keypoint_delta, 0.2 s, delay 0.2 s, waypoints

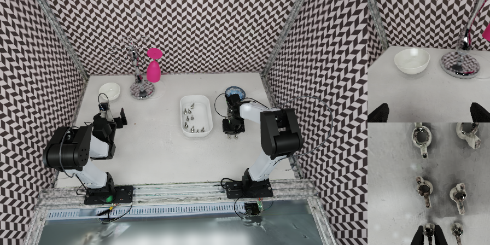R 247 864 479, 0 100 9, 100 0 -1, 14. L -341 769 543, -10 19 98, 99 -3 11, 91. Camera 891, 1 85 53, 100 -1 0

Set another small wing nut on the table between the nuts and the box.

R465436513505501498496501498 L500500500
